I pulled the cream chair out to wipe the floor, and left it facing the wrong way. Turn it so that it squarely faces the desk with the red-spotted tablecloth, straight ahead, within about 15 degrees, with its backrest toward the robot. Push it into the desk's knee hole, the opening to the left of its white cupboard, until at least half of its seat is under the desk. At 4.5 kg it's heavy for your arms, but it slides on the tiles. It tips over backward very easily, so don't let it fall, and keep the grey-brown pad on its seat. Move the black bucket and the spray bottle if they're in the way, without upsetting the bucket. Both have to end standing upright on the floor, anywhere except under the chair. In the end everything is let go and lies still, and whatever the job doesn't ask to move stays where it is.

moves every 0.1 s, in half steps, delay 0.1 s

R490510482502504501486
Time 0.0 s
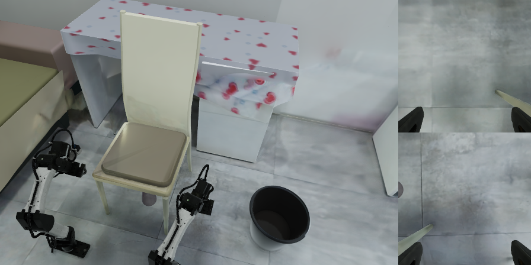C546 R515780407512588545597500474094 L359783452512589543597498476094

R477518464505510503486
R452534433512518507493
R433534415522528507500
R411544418529530510500
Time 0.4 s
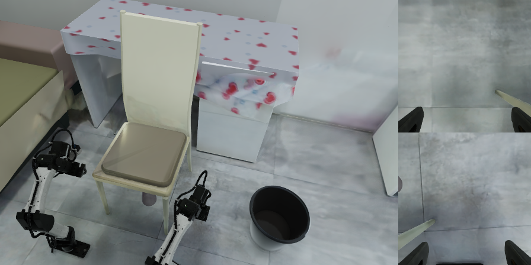C546 R508788398511589545595504469081 L359783452512589543597498476094

R402550431532532513500
R406556456531522517500
R414556473531516519500
R422544492535502518500
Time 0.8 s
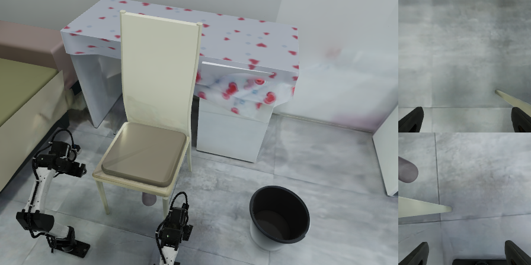C546 R489799385505583556595514471081 L359783452512589543597498476094

R424536508537492518500
R425518522544480514500
R417506532552468512500
R403496551555464508500
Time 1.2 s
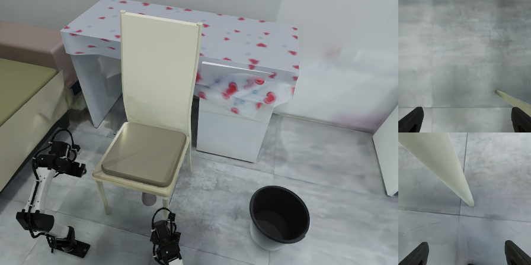C546 R473808384487574566598521495081 L359783452512589543597498476094

R388488567557466505500
R386480594554482502500
R387474615553496500500
R405470631555510497500
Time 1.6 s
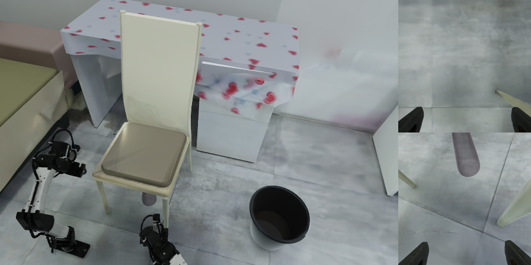C546 R456813393476562575597517517081 L359783452512589543597498476094

R421464636557516499500
R444450636562520500500
R461440641564522500500
R484434641561524498500
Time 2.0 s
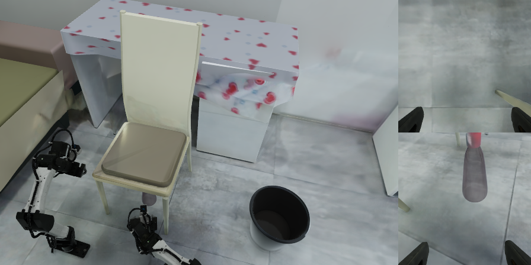C546 R445816411486549586599505514081 L359783452512589543597498476094

R498430640561524496500
R502426615553518498500
R501428592545512500500
R500428560536508504500
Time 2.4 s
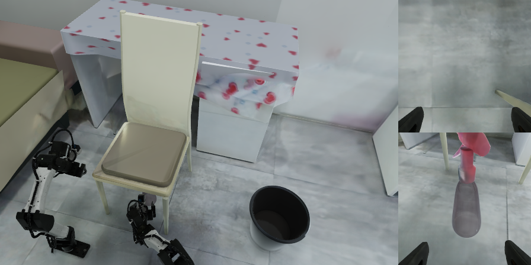C546 R445816428496534594600497505081 L359783452512589543597498476094

R498432537528506506500
R497440523522504507500
R498448519516504507500
R500456516514504505500
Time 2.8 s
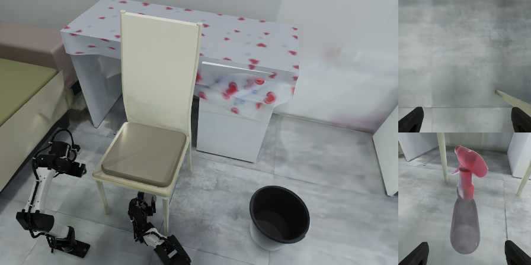C546 R445813431496527596600497505081 L359783452512589543597498476094

R500460516512504506500
R501466514509504504500
R502480508507504503500
R501494504
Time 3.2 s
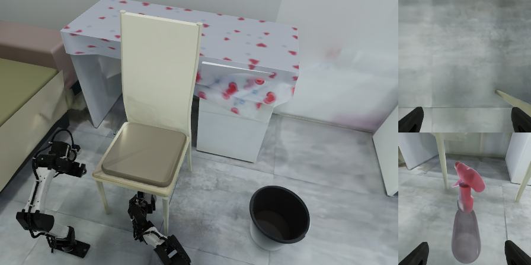C546 R445807433498522597600499503081 L359783453512589543597498476094

hold
R500504500
R500504498
hold
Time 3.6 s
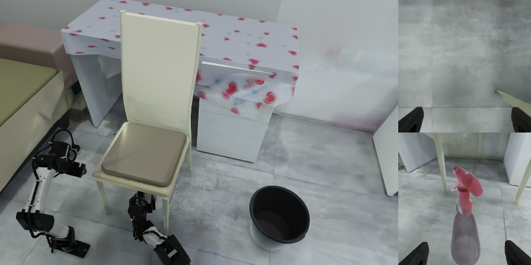C546 R445807433498522598600499502081 L359783453512589543597498476094

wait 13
R498506519
R496510538
R496514561
R492506578
R485496584506492507500
R481490585508490508500
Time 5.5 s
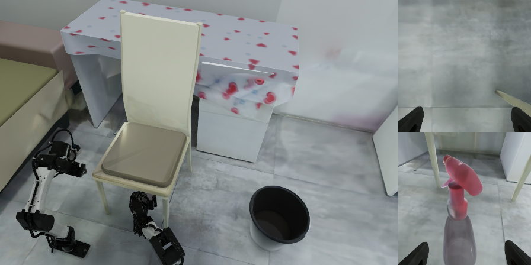C546 R447813443503526597600495498081 L359783453512589543597498476094

R480488574508490506495
R480488564510490506495
R481486541508490506492
R483486524507490504492
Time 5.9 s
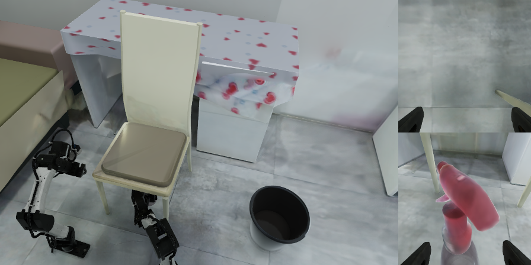C546 R446814453502525597600497498074 L359783453512589543597498476094

R485484514507492504492
R487482513507492504492
R489484513507494504492
R489484513507494504492
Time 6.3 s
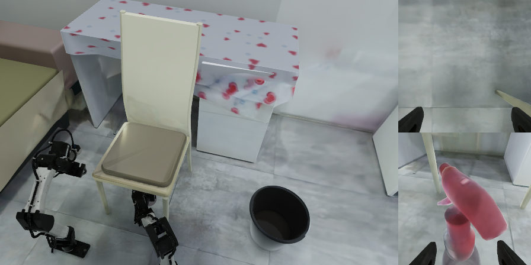C546 R445814453501525597600497500061 L359783453512589543597498476094

R492488510505496505492
R495492505503496503492
R497496503502498501492
R498500500500498500492
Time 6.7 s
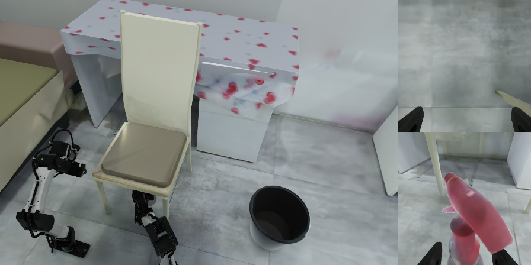C546 R444812454498522597600499502049 L359783453512589543597498476094

R500500500500500500492
R500502500500500500492
R502502500500500500492
R502502500500500500492
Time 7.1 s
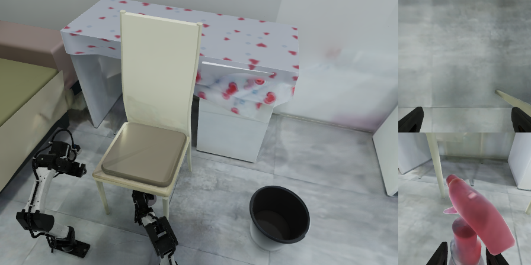C546 R444812455498522598600499502038 L359783453512589543597498476094

R502502500500500498492
R502502500500500498492
R502502500500502498492
R502502500500502500492
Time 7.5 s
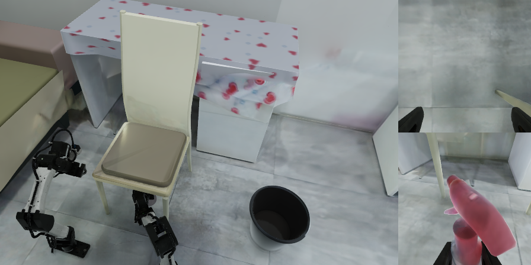C546 R444812455497522598600499503030 L359783453512589543597498476094

R502502500498502500495
R502502500498502500495
R500502500498500500506
hold
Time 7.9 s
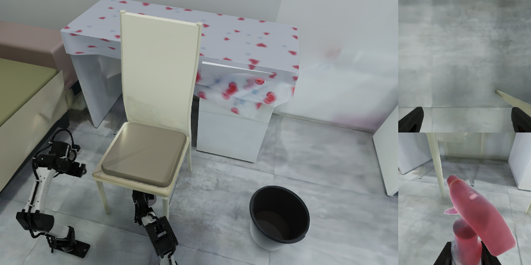C546 R444812455497522598600499503030 L359783453512589543597498476094

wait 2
R499492494
R498482490
R491478471500494500500
R487474452500490500500
R479472419500482500500
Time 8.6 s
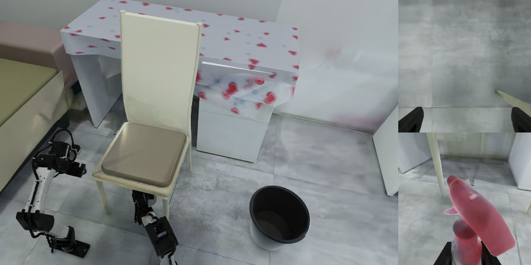C546 R444812454497524597600498503030 L359783453512589543597498476094

R469470392502474501500
R460472372505466503500
R454474365507462504500
R453478361507460504500
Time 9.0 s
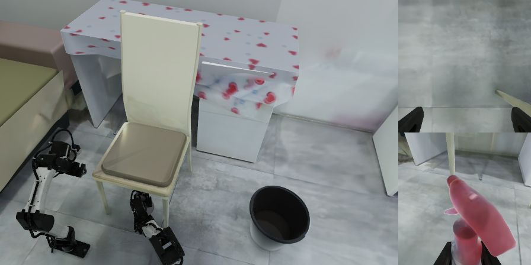C546 R439811436484526595598497517030 L359783453512589543597498476094

R454476363508458506500
R456476363508454506500
R458480364508452506500
R458486364505450505500
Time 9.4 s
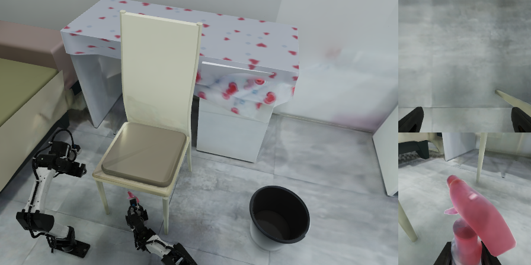C546 R432810415462525589592499539030 L359783453512589543597498476094

R458492362505448503500
R458494362503444503500
R459498362502442501500
R462500363502440501500
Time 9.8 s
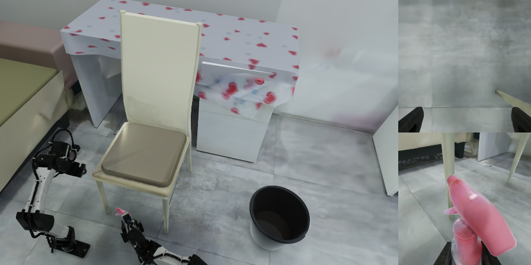C546 R424808393438524575577500564030 L359783453512589543597498476094

R461504361502438501500
R462506365502438501500
R464506371502438501500
R471506392503446503500
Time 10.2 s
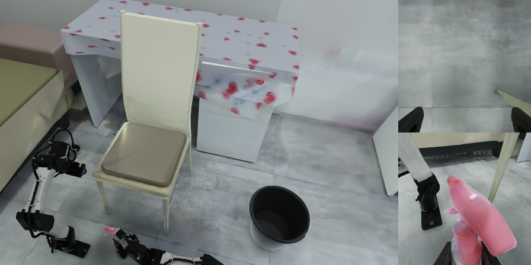C546 R417809372418525551552499585030 L359783453512589543597498476094

R477506409503456505500
R485504434504466509500
R488502447503474512500
R494508464503482512500
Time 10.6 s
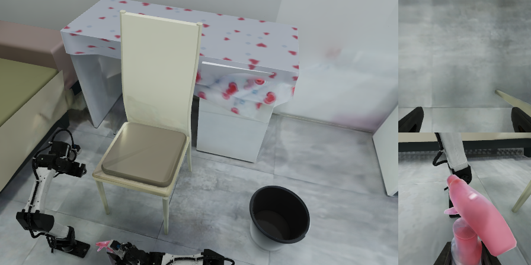C546 R414812362411526537538498593030 L359783453512589543597498476094

R496516472502486510500
R499514478502488508500
R500512482501490506500
R502510481501490504500
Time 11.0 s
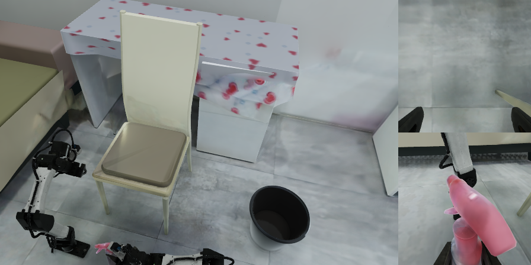C546 R414812361409523535536499593030 L359783453512589543597498476094

R502510481500490502500
R502510481500490502500
R502512481500490502500
R500514484500492500500
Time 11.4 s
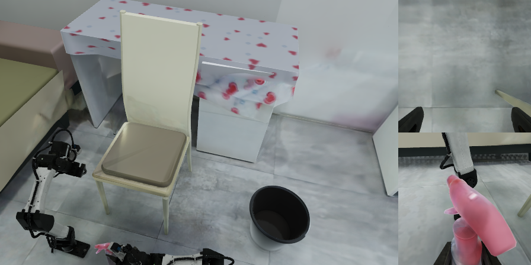C546 R414812361408521534534499594030 L359783453512589543597498476094

R501514487500494498500
R502514491
R503512495
R501514498
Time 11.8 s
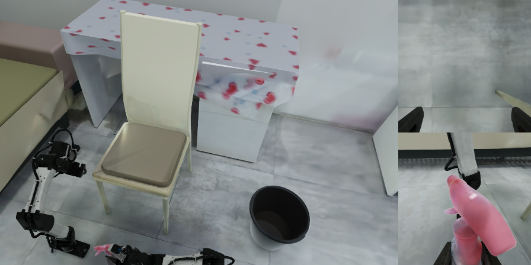C546 R414812359407520532532498595030 L359783453512589543597498476094

R501514498
R502512500
R502508500
R502510501
R502510501
R502508501
R502508501
R502508501
R502508501
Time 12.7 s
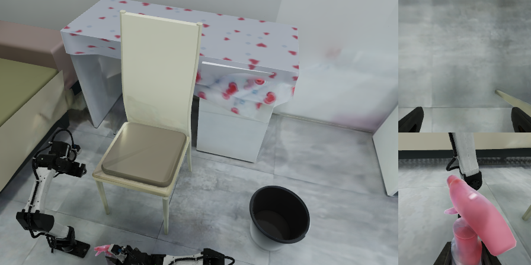C546 R414812359407520531531499595030 L359783453512589543597498476094

R500506502
R500506502
R500506502
R500506502
R500506502
R500506502
R500506500
R500506500500500498532
R500506502500500498532
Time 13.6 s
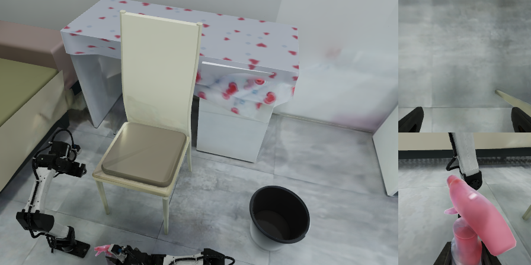C546 R414813359407522530531499595043 L359783453512589543597498476094

R499494502500500502518
R495468503503502512500
R493460504504502516500
R493460506504502516500
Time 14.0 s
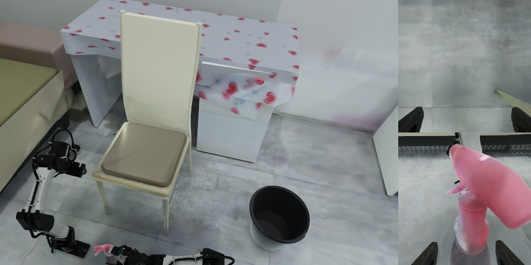C546 R415818358408528529530499595061 L359783453512589543597498476094

R503458505503504512526 L507504511503504497500
R512458499502502508526 L512506524505506497500
R533462492500502498513 L526514551512512491500
R553462488498502490500 L538520575517520486500
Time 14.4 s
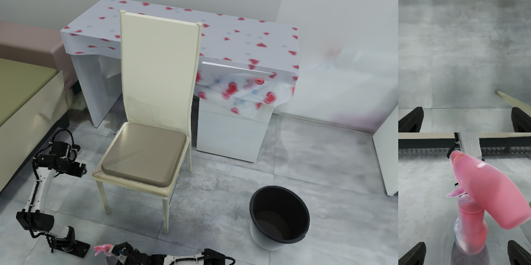C546 R416815357408525528529500596087 L359784454513589544597498476094

R578472492496508476500 L555528604525528476500
R599492503496512464500 L570530625532536468500
R613510543497534453500 L583528645542542459500
R623530578497552445500 L594524657549548454500
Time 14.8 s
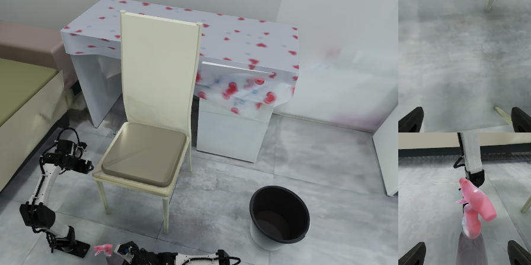C546 R427804355409528529531501595087 L367792469529583548592489463094

R619534604497572451500 L594518655554550450500
R616524619498586464500 L590510647558550448500
R611512616499594480500 L586504632560550449500
R610498612502596489500 L584498622562552449500
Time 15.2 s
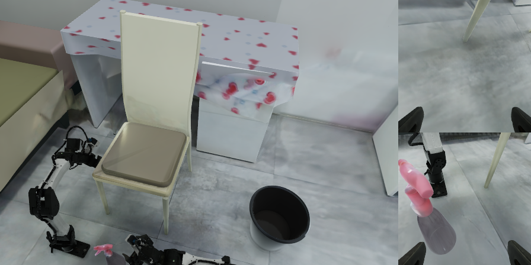C546 R441807370431544557562497578087 L379802490556564552579477444094

R614484603508596498500 L581494608566554450500
R620472599512598506500 L577494599567554452500
R620466585516596507500 L571492584568552455500
R623462576518594506500 L569488574568550457500
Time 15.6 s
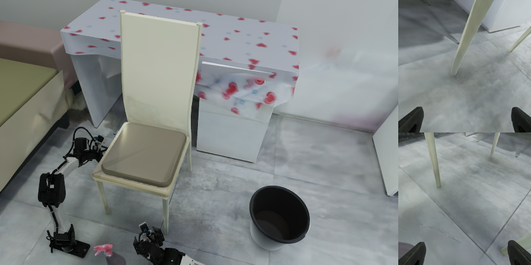C546 R456805385463541583591498542087 L389810507578537550560477423094

R617460561520588506500 L564480563565544462500
R613458552520584506500 L561468558562538467500
R588460535520568506500 L555450543553530473500
R569462525519554504500 L550444527544524479500
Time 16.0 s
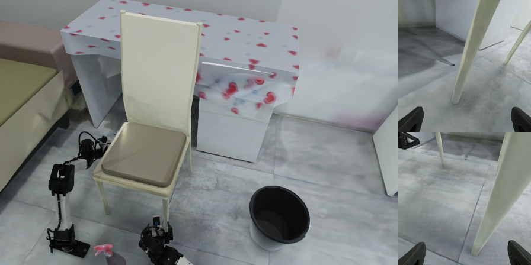C546 R471803393498536593600498503087 L396815518589513544545487412094

R546466514515536505500 L535450508532518486500
R533470509513524503500 L523462501521512493500
R524476505509516502500 L514478497511510495500
R519478504508512500500 L512486497507508496500
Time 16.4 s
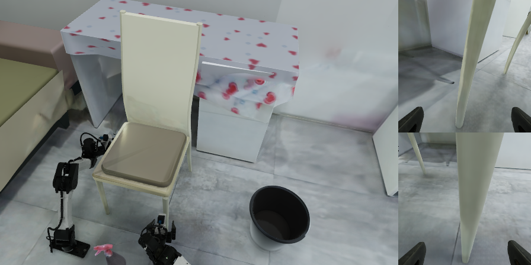C546 R474801395507532594600500492087 L399810520591504541541495409094

R517478504506512501500 L512490497505508497500
R517480504506512499500 L512494499506506499500
R513482503506510499500 L510496500504506499500
R509490502503506497500 L508500498
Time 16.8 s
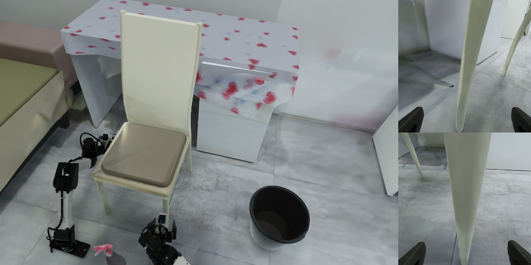C546 R476799395511530595599500488087 L400809520592502539539497408094

R504496501 L504502499
hold
hold
hold
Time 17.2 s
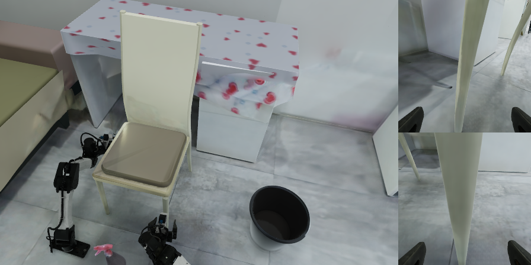C546 R476798395513529595599500487087 L400809519593502538538497407094

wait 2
R499502506504498499500 L502500501
R501500512508498500500 L505500505
R499502521512498497500 L510500506
R494512526515494494500 L514502509
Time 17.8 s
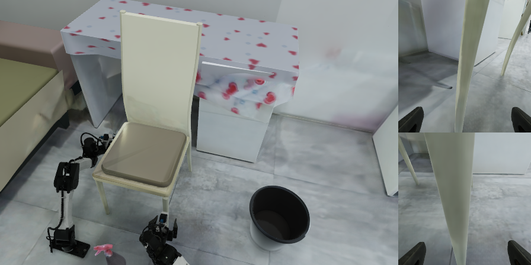C546 R478796397517525595598502482087 L401808520593501537537498407094

R487514532517490494500 L521504511
R484510537521488495500 L526506516
R480500539524484496500 L540506523496496501500
R477496540526482496500 L550508529494494501500
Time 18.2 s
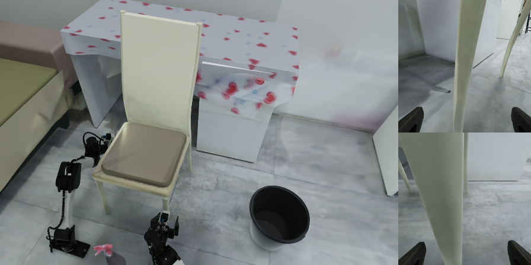C546 R480799402521517596598499479087 L406807521594500534534500406094

R474492537528482496485 L567512540492492500481
R471490535528480496485 L576516546490490500481
R472492529522482497481 L566518544488488501477
R472494523518482496489 L550520540486488503486
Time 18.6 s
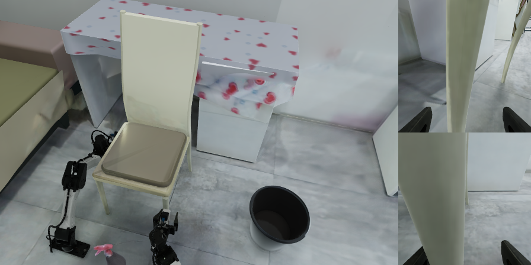C546 R481798407521506598598500479067 L419807525595499532532502405070

R473496515512482497460 L520518532488486503460
R475502508507484496460 L498516527490486502460
R478508503503486495460 L490518521490488502460
R490510500503494497474 L497518503490498502472
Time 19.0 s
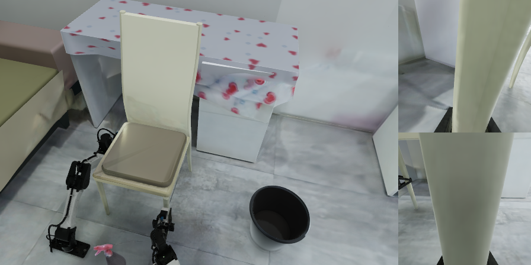C546 R478796409515502599599501485023 L422807529593499537537502407028

R494510499503496497478 L497518503488498503473
R494512499503496497478 L497518503486498501474
R494510499503496497478 L497518503486498501490
R494510499 L499518502486498501490
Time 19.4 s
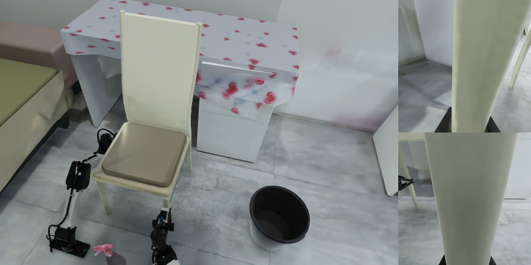C546 R478796409515500599599501485023 L422807529593500537537503407027

R494512499 L497516503488498501490
R494512499 L497516503488498501490
R494512499 L497516503488498501490
R494512499 L499516502488498501490
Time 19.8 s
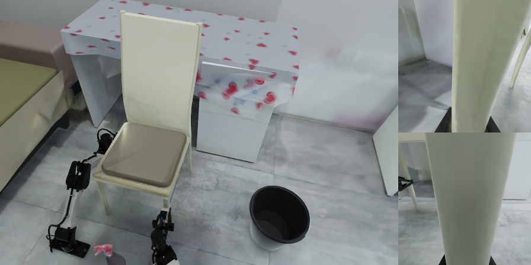C546 R478796409515500599599501485023 L422807529593500537537503407027

R494512499 L498514500490500500490
R494512499 L498514500490500500490
R494512499 L498514500490500500490
R494512499 L498514500490500500490
R494512499 L498514500490500500490
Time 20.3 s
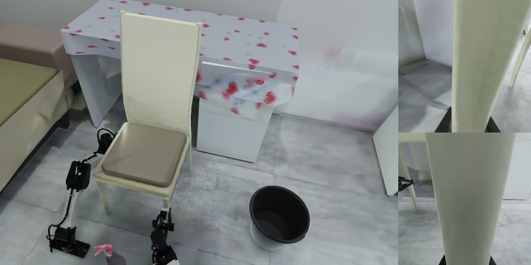C546 R478796409515500599599501485023 L422807529593500537537503407027

R494512499 L498514500490498500490
R494512499 L500514500490498500490
R494512499 L498514500490498500490
R494512499 L498514500490498500490
R494512499 L498514500490498500490
R494512499 L500512500490498500490
R494512499 L498514500490498500490
